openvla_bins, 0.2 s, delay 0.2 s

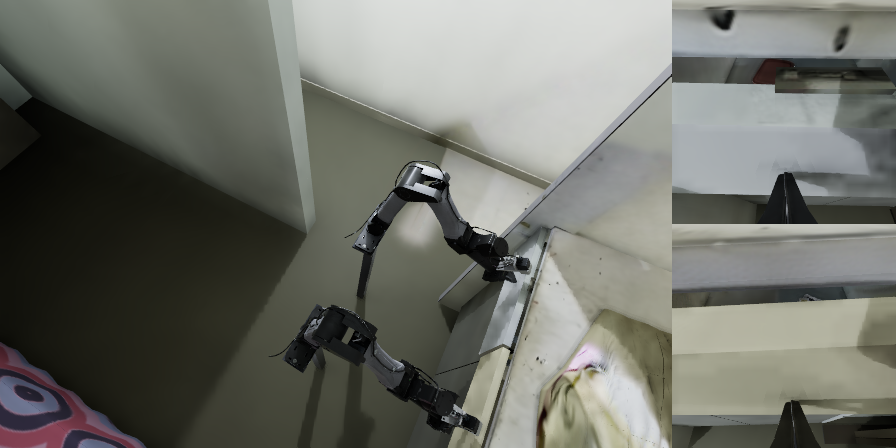R 349 549 966, 76 61 22, -51 77 -38, 0. L 575 182 1148, 79 57 22, -46 79 -41, 0. Camera 1256, 0 -46 -89

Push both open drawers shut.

128 128 128 128 127 128 0 128 128 128 128 127 128 0
